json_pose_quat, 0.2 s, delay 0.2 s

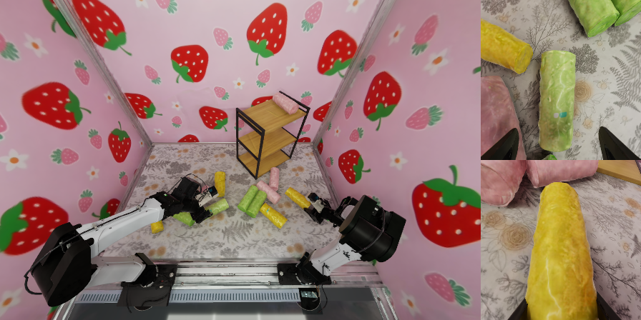R 283 -402 24, 64 46 -61, 68 -71 19, 47. L 248 102 92, 27 -41 -87, -85 -52 -2, 80. Camera -52 -56 799, 64 0 -77, -1 -100 0
{"right": {"position": [0.283, -0.402, 0.024], "rotation": [0.081, -0.817, -0.373, -0.431], "gripper": 0.047}, "left": {"position": [0.248, 0.102, 0.092], "rotation": [0.115, 0.843, -0.474, 0.225], "gripper": 0.080}}

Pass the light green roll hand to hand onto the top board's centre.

{"right": {"position": [0.292, -0.390, 0.101], "rotation": [0.105, -0.815, -0.366, -0.436], "gripper": 0.016}, "left": {"position": [0.244, 0.099, 0.094], "rotation": [0.124, 0.841, -0.479, 0.219]}}
